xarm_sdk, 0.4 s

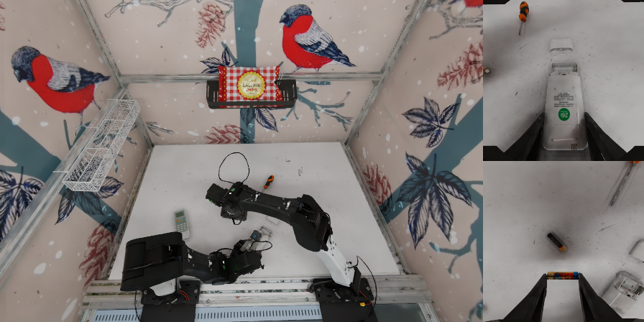R 279 76 56, 30 -3 -95, -18 -98 -2, 44. L 146 5 16, 60 -47 -65, -63 -78 -1, 54. Camera -117 55 875, 64 -1 -77, -1 -100 0
right.set_servo_cartesian([279.1, 76.3, 55.9, -178.7, -17.3, -10.8])
right.set_gripper_position(399)
left.set_servo_cartesian([145.6, 5.4, 16.3, -179.4, -49.6, -39.2])
left.set_gripper_position(496)

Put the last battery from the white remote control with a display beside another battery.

right.set_servo_cartesian([283.2, 79.5, 29.1, -180.8, -19.7, -8.0])
right.set_gripper_position(301)
left.set_servo_cartesian([147.7, 6.0, 17.1, -179.0, -49.9, -39.2])
left.set_gripper_position(363)
